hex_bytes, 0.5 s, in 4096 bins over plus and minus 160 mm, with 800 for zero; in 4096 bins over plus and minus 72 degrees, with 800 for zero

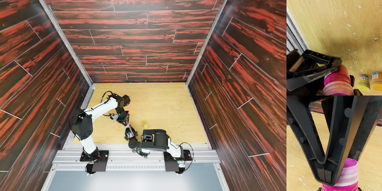R -122 801 307, -38 7 92, 91 -13 39, 31. L -133 762 319, 26 90 -36, 22 31 93, 32. Camera 884, 0 79 62, 100 0 0

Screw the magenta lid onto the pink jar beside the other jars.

8007FF800800800800CC180280280C7FF802B24CD6
